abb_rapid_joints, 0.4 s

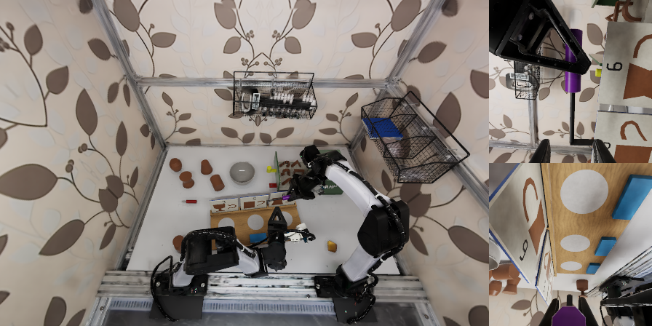R joints 19 99 88 -74 -28 99, 288 -119 177, -8 48 -87, -98 -19 -1, 16. L joints -82 114 47 75 -76 93, 221 -61 176, 99 -10 2, 1 -7 -100, 35. Camera -124 55 898, 63 1 -77, 1 -100 -1
T_ROB_R: MoveAbsJ [18.6,99.1,87.7,-73.5,-28.5,99.3], vmax, fine, tool0;
T_ROB_R: g_MoveTo 16.1;
T_ROB_L: MoveAbsJ [-81.5,114.2,46.9,74.5,-75.6,92.8], vmax, fine, tool0;
T_ROB_L: g_MoveTo 34.7;

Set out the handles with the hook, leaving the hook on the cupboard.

T_ROB_R: MoveAbsJ [19.8,102.3,95.0,-77.8,-25.8,93.3], vmax, fine, tool0;
T_ROB_R: g_MoveTo 0.0;
T_ROB_L: MoveAbsJ [-78.9,99.9,36.8,57.0,-74.1,67.8], vmax, fine, tool0;
T_ROB_L: g_MoveTo 35.6;
